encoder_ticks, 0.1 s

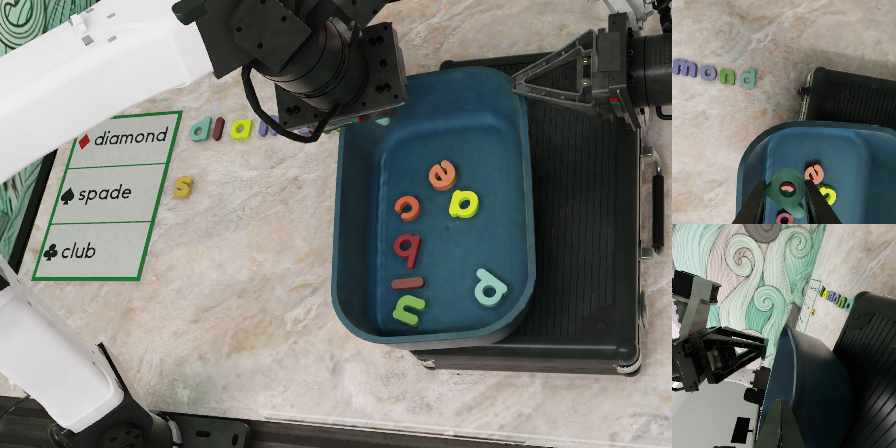R joints 15 115 42 65 -75 68, 320 -48 132, -1 100 -4, 24 -3 -97, 0. L joints -45 99 86 -64 -16 -54, 292 80 160, 33 5 -94, 19 -98 2, 27. Camera -121 -205 779, 40 40 -83, 17 -92 -36
2217,3362,2527,2789,1193,2826,0,1537,3178,3025,1318,1871,1430,27

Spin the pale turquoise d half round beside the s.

2217,3362,2527,2789,1193,2826,0,1600,3089,2970,1332,1899,1608,23
